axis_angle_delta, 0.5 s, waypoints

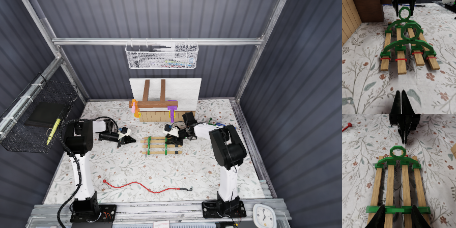R 354 -42 71, 3 83 -56, 100 -3 0, 34. L 379 164 27, -3 -93 -37, -100 5 -2, 0. Camera -131 -53 891, 64 -2 -77, -2 -100 0

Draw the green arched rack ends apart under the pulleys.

right position: 0.0 0.0 0.0; gripper: 0.0
left position: -0.3 0.0 -0.1; rotation: 0.20 0.98 0.04 1.3
